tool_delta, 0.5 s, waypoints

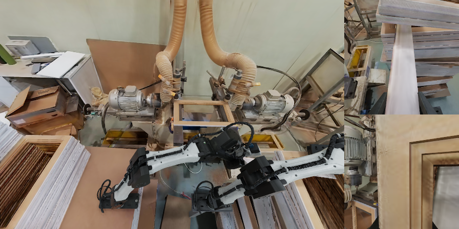R 606 512 233, 41 78 47, -3 53 -85, 39. L 346 562 227, 89 45 -12, -13 -1 -99, 40. Camera 849, 2 75 66, 100 -3 0

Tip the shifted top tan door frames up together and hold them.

R494507516496500498461 L483512512497499500460
